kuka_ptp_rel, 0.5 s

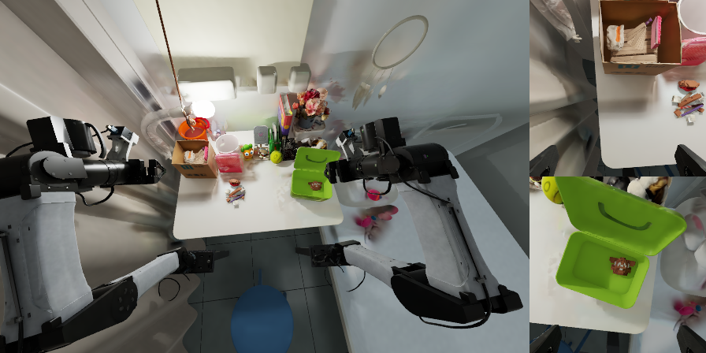R joints 7 76 90 -81 0 -3, 275 -275 266, 38 5 -92, 17 -99 2, 95. L joints 13 76 97 -83 7 12, 275 352 304, 47 -1 -89, -2 -100 0, 95. Camera 51 2 730, 41 -3 -91, -4 -100 2

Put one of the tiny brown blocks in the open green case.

R: PTP_REL {A1 11.82, A2 3.67, A3 -2.50, A4 2.45, A5 3.11, A6 6.67}
